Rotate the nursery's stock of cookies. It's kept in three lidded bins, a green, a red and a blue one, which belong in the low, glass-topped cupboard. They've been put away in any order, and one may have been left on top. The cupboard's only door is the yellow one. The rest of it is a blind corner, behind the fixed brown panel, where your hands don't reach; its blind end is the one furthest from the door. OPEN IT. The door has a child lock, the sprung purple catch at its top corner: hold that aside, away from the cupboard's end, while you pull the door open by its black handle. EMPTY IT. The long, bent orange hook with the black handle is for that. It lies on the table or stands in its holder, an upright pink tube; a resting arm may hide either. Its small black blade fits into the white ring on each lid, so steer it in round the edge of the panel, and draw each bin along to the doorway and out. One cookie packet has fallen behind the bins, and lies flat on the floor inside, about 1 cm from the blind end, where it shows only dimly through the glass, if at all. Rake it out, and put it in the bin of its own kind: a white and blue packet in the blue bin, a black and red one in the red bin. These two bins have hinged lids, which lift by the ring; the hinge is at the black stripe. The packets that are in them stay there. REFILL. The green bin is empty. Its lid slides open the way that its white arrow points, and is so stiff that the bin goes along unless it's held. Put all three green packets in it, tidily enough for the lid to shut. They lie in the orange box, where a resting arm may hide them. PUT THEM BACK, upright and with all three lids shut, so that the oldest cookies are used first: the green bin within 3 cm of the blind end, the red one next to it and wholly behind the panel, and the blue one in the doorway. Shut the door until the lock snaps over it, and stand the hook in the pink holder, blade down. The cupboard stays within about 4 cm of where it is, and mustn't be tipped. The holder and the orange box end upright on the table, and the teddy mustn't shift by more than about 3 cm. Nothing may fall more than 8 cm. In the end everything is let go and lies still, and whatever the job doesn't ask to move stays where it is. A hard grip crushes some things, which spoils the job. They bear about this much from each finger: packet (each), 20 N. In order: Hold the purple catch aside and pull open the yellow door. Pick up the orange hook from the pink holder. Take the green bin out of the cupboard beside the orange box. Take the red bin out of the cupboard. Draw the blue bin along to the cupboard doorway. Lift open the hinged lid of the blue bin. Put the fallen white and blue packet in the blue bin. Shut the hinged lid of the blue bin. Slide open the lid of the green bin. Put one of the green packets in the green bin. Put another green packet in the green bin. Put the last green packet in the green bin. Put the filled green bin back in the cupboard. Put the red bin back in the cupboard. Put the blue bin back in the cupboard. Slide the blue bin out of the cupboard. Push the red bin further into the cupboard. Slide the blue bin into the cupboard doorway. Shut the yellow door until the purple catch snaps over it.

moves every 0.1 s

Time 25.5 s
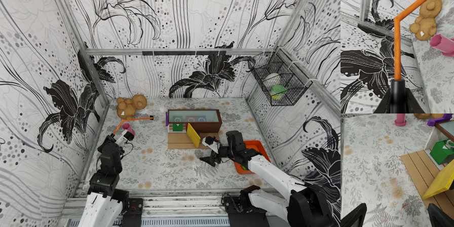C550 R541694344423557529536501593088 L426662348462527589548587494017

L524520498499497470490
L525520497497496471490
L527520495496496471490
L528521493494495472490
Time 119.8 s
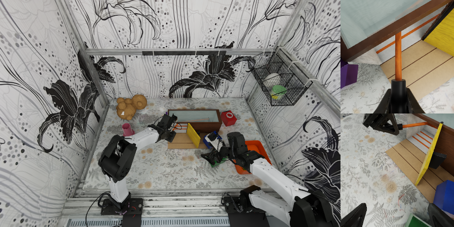C550 R545696347432562540558511581088 L499708380528583547585501447017

R486489493511482502500
R488488495511484503500
R488489495511484502500
R488490494510483502500
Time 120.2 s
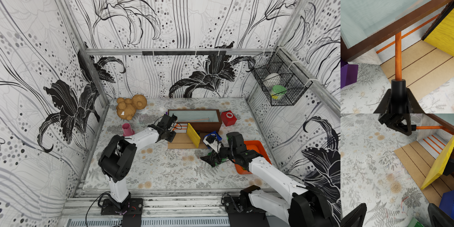C550 R543697345428561533547507588088 L499708380528583547585501447017

R487490494510483502500
R489488495510486503500
R491487497509489503500
R492485499508492503500
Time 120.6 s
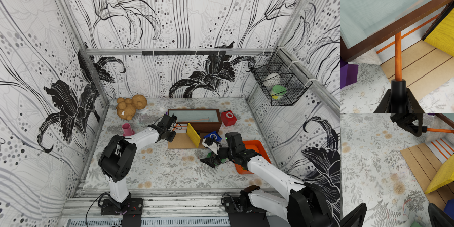C550 R542697343425560529538504592088 L499708380528583547585501447017

R493486500506494503500
R494486501506495503500
R494486501506495503500
R495487501505496503500
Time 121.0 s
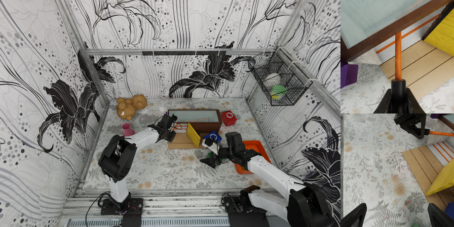C550 R541697343424558527536503593088 L499708380528583547585501447017

R496488502504498502500
R497492502503499502500
R499495501
R500497501
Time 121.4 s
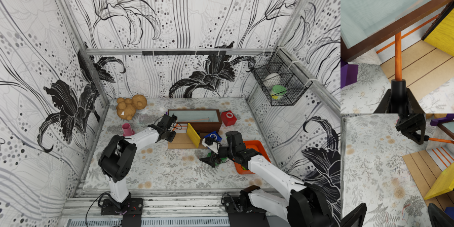C550 R540694343422556527534501594088 L499708380528583547585501447017

hold
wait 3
L501501499
L502501499499499501490
L508502499499499502490
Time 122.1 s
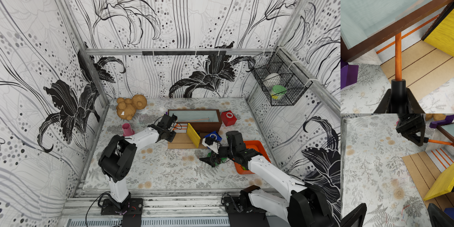C550 R540694343422556528534500594088 L499708381528583548585501447017

L514503499499499503490
L517506497498499504490
L518508494498499504490
L511508493498499504490
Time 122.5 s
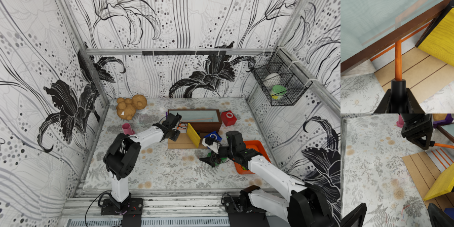C550 R540694343422556528534500594088 L506708382528583548584503446017

L506509494498498503490
L505509495498498503490
L506510496498498503490
L505508495498499502490
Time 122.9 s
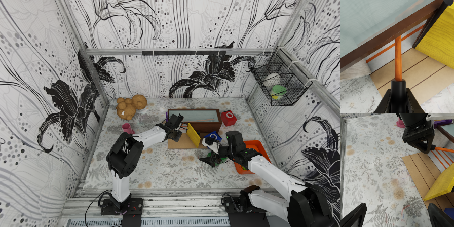C550 R540694343422556528534500594088 L508709382526584548584504446017

L504508495498499502490
L504507495498499502490
L507508496498499502490
L507509495498499502490
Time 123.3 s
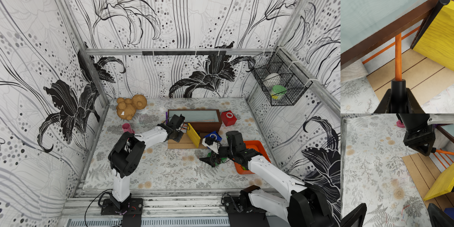C550 R540694343422556528534500594088 L510710382526584547584504446017

L504507495498499502490
L501506495499498502490
L500504496
L500504496
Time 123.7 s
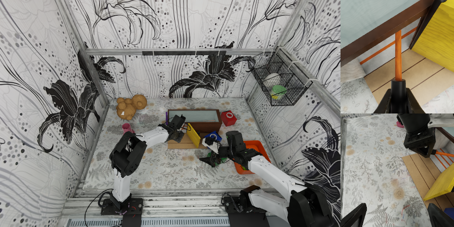C550 R540694343422556528534500594088 L510711382526584547584504447017

L500504496
L500504496
L499504496
L499504497
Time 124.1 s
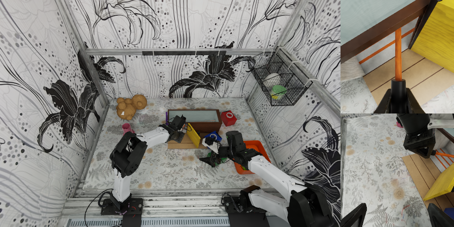C550 R540694343422556528534500594088 L511711381525584548585505447017

L498503497
L498503497
L498502498
L499502498
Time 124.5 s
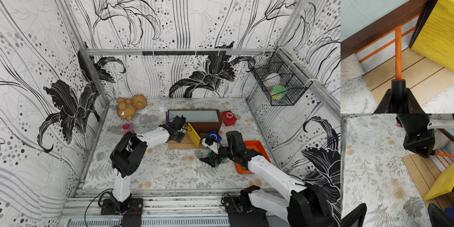C550 R540694343422556528534500594088 L511712381524585547585505448017

L499502499
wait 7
L499502500
L500503500
L500507500500500502490
L501510500
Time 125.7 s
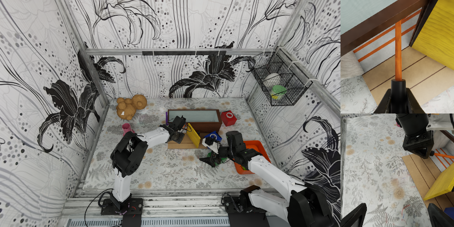C550 R540694343422556528534500594088 L510713381523585547585505448017

L501512500500500503490
L502512500
L503508501501501501490
L503504501
